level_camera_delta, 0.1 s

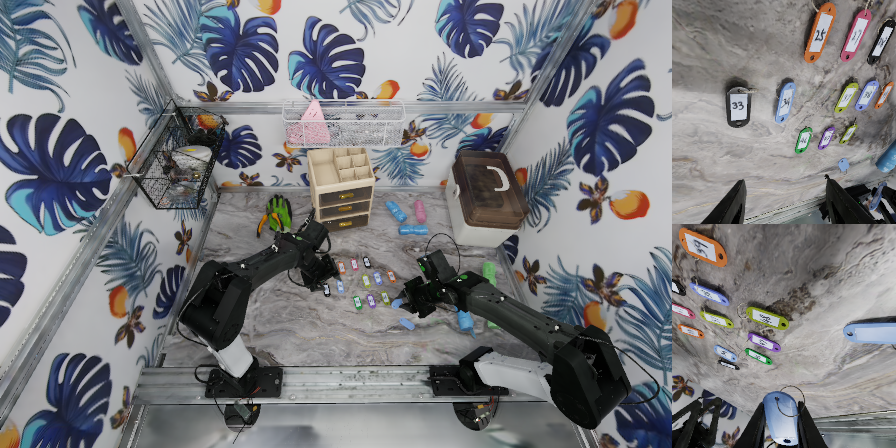R 195 799 332, -48 86 18, 39 39 -83, 23. L -13 801 396, 45 90 0, 84 -42 36, 57. Camera 892, 0 79 62, 100 0 0

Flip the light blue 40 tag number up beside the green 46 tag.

R442466527522480545489 L522459490498499446501
